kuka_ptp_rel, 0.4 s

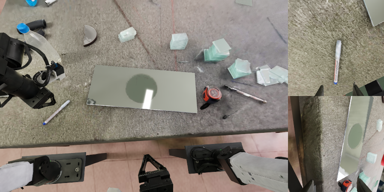R joints 112 93 74 -81 42 21, 8 -27 174, 66 13 -74, 74 4 67, 56. L joints 3 83 57 -63 2 42, 238 309 102, 3 -2 -100, -63 -78 0, 37. Camera 57 -6 571, 35 -5 -93, -6 -100 3

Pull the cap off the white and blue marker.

R: PTP_REL {A1 0.52, A2 1.14, A3 1.15, A4 -0.30, A5 0.45, A6 -0.84}
R: GRIP(55.9)
L: PTP_REL {A1 -0.67, A2 1.65, A3 -3.42, A4 4.79, A5 -0.19, A6 0.12}
L: GRIP(36.1)
